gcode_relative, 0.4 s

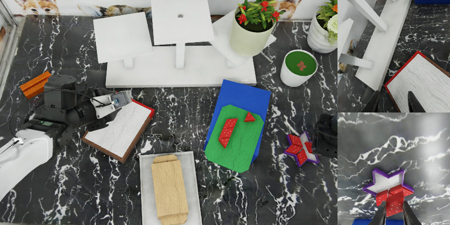R 268 -368 65, 1 1 -100, -96 27 -1, 25. L 372 163 108, 61 -52 -59, -79 -34 -51, 39. Camera -17 6 836, 44 1 -90, 2 -100 -1

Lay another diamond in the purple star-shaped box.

T1 G91 G1 X-0.9 Y-2.2 Z-11.6 A-0.2 B-0.3 C-0.8 S17.7
T2 G91 G1 X0.0 Y0.0 Z0.0 A0.0 B0.0 C0.0 S39.7
